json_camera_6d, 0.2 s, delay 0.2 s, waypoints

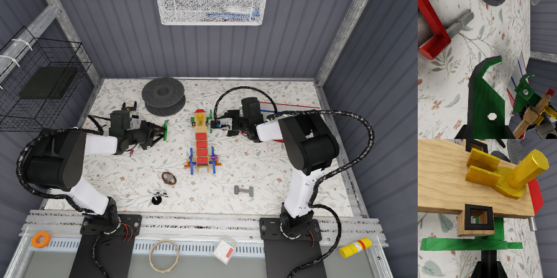R 35 -75 940, -73 -15 67, 2 -98 -20, 13. L -189 -27 926, 71 -15 69, 37 -75 -55, 32. Camera 818, -1 -56 -83
{"right": {"position": [0.035, -0.075, 0.940], "rotation": [-0.682, 0.136, -0.719, 0.018, -0.979, -0.201], "gripper": 0.013}, "left": {"position": [-0.189, -0.027, 0.926], "rotation": [-0.604, -0.641, 0.473, 0.370, -0.752, -0.546], "gripper": 0.032}}

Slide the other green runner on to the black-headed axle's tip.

{"right": {"position": [0.035, -0.074, 0.941], "rotation": [-0.685, 0.140, -0.715, 0.020, -0.977, -0.211], "gripper": 0.000}, "left": {"position": [-0.155, -0.063, 0.926], "rotation": [-0.540, -0.460, 0.705, 0.086, -0.864, -0.497], "gripper": 0.000}}
